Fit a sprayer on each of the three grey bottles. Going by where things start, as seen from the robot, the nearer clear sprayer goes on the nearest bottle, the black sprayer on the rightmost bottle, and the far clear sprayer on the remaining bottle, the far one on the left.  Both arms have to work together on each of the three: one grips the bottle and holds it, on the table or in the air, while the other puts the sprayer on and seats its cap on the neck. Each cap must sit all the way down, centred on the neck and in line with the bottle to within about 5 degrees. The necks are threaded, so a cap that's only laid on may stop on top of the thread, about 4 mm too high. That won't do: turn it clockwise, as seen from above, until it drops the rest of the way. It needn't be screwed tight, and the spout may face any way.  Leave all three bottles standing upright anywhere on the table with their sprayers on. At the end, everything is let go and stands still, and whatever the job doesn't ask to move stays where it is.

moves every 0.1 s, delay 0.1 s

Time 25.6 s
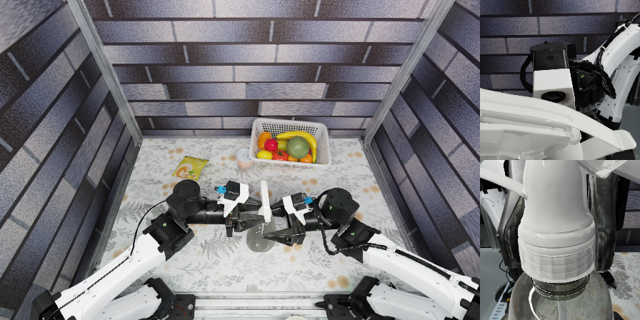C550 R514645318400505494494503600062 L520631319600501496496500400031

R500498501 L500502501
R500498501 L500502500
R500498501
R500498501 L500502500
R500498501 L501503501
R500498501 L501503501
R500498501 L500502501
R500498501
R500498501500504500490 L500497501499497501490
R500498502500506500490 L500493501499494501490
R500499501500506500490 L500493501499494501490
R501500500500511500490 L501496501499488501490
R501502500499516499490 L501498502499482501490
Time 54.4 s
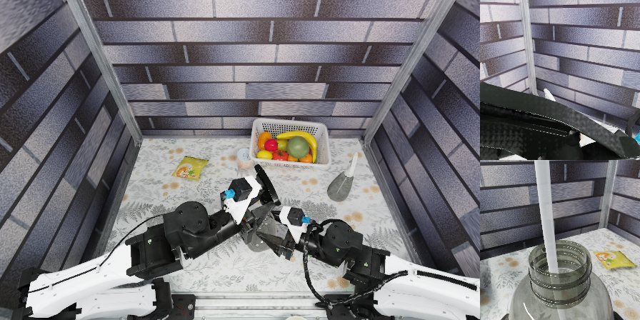C550 R515646320412509547547499588061 L520617321586504551552499414031

L500515501501501497490
L500512500501501497490
L499510500501501497490
L499510501
L499510501
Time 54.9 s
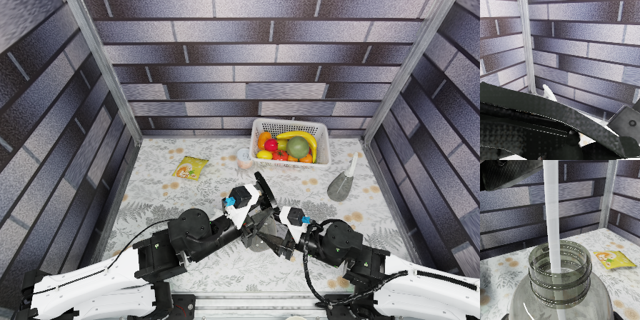C550 R515646320412509547547499588061 L520621321586502551551499414031

L500510501
L500511500
L500510501
L499508500
L499505500
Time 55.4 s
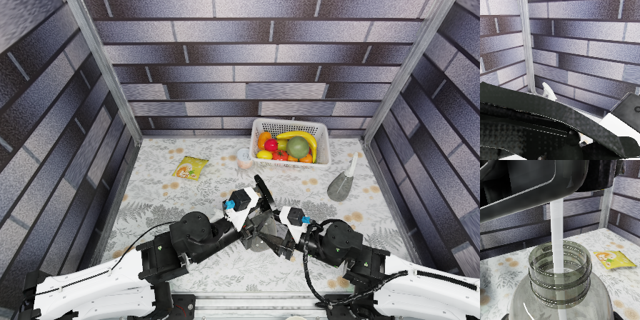C550 R515646320412509547547499588061 L520625321586502551551499414031

L499503500
L499504500
L499505500
L500504500
L500502500
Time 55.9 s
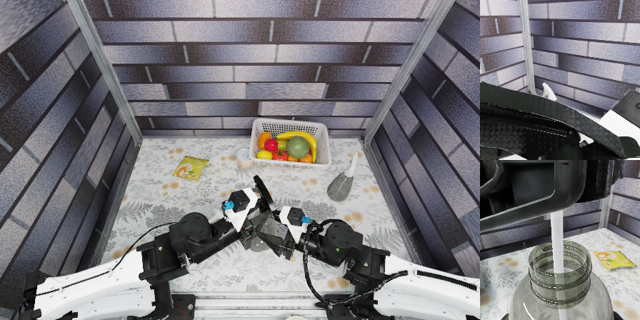C550 R515646320412509547547499588061 L520626321586501551551499414031

hold
hold
hold
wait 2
L500507501
L499512501
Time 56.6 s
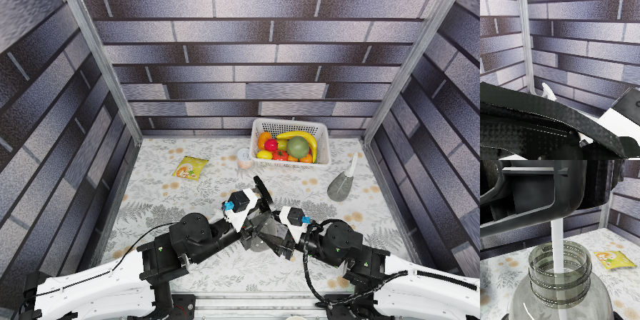C550 R515646320412509547547499588061 L520626321586501550550498414031

L499511501
L500509500
L500505500
L500507500
L500504500
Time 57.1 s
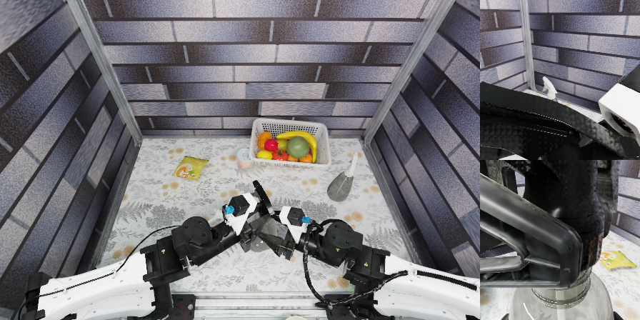C550 R515646320412509547547499588061 L520631322586502551551499414031

L500503500
L500503500
L499506500
L500507500
L500506500
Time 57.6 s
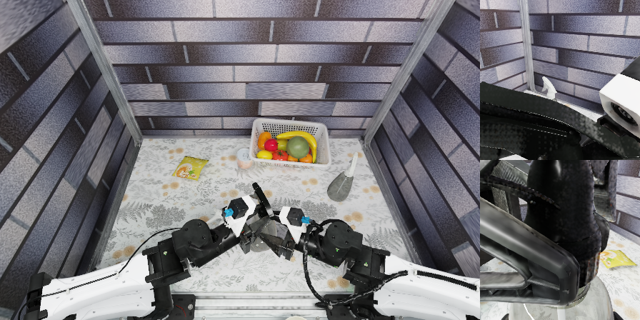C550 R514647320412510546546499589061 L520633321586500550550498414031

R500497500 L500505500
R500497500 L501505500
R500497500 L501505500
R500497500 L501505500
R500497500 L500505500
R500497500 L500505500
R500497500 L500504500
R500497500 L501505500
R500497500 L501505500
R500497500 L501504500
R500497500 L500504500
R500497500 L501504500
R500497500 L501499500
R500497500 L501495500
R500497500 L500494501
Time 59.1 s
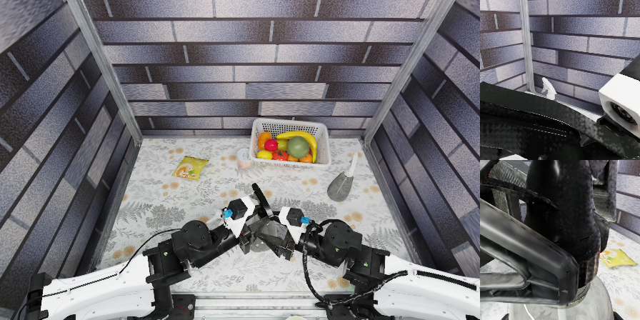C550 R514647320412510546546499589061 L519633321586499550550498414031

R500497500500494501490 L500493500500506501490
R500497500500488501490 L500493499500513500490
R500497499500488501490 L501496499500513500490
R499496496501491501490 L501499496500510500490
R499494495501494502490 L501500495500507499490
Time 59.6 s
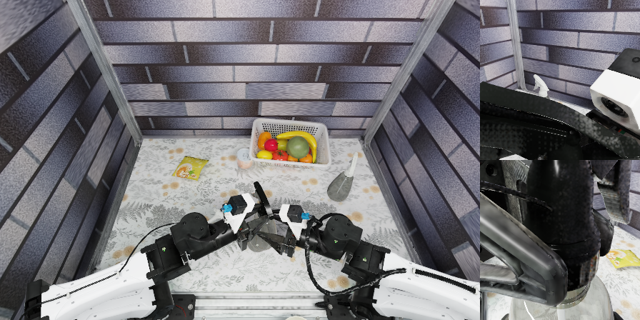C550 R515647321408511538539500592061 L520634322591502542542499409031

R499494496501495502490 L500503496500505499490
R500495498501497501490 L500504497500504499490
R500495498501492501490 L501504498500509500490
R500495499501487501490 L501504499499514500490
R500495499501483501490 L501503498499518501490
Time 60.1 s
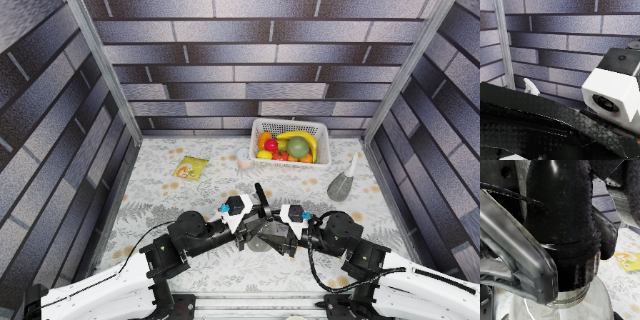C550 R514648320405511530531501595061 L520635321594500534534499406031

R499492497501481502490 L501500496499521500490
R498487493502479504490 L501496492500523498490
R498483492503478505490 L501492491501524497490
R499482492504477505490 L501490489501524497490
R499481491504477505490 L501490489501525498490
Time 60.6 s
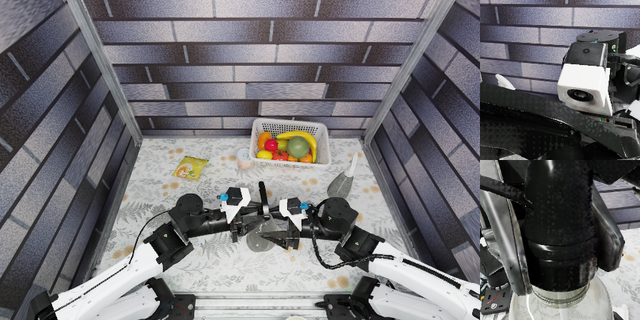C550 R515651321401512510511505599061 L520637323599502512512496401031

R499481490505482505490 L501490489501519498490
R499483490504488504490 L501491489501513498490
R499485491504492503490 L500492490501508499490
R499486495504495503490 L500493495500504499490
R499488497503497502490 L500495498
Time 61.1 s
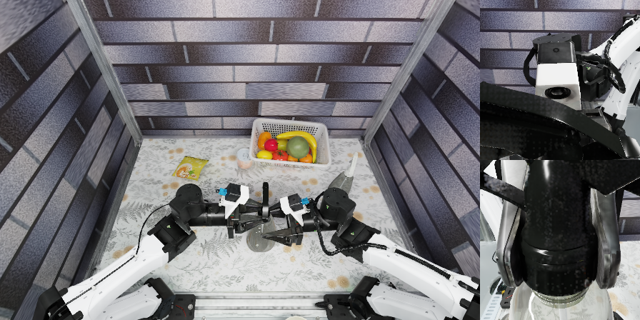C550 R514649319401510496497504600061 L520636320600500497497497400031

R499489499503498502490 L500495499
R500490500503499502490 L500496500
R500494500
R500497500 L500503502
L500504502
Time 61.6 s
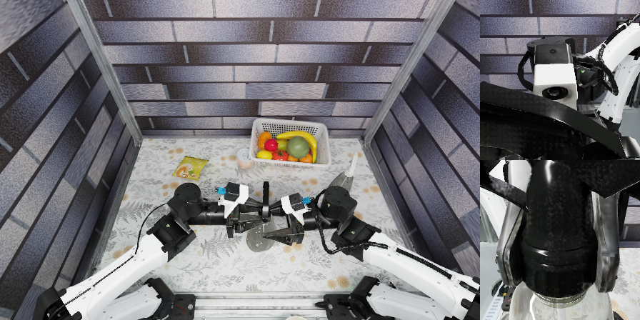C550 R514646319400508495495501600061 L520633319600499495495498400031

L500504502
L500504502
L500504502
L500504502
L500504501
L500503501
L500503501
L500503501
L500502501
L500502501
L500502501
L500502501
L500502501
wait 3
R500499500500493500490 L500501500500507500490
R500499500500487500490 L500501499500515500490
R501499499500481500490 L499500497500521500490
R502499493501477501490 L500500492500526500490
